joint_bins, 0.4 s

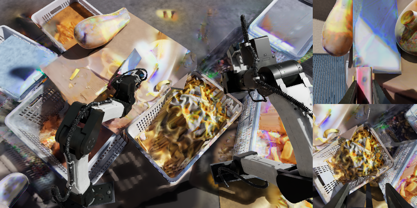R joints 6 73 84 -74 2 4, 280 -285 631, 46 2 -89, 3 -100 -1, 54. L joints -32 126 66 29 -43 54, 503 133 421, 89 24 -38, -29 -33 -90, 24. Camera -11 2 1227, 39 -3 -92, -16 -99 -3

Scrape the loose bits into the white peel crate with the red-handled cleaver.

128 128 128 128 128 128 149 130 123 112 159 178 161 0
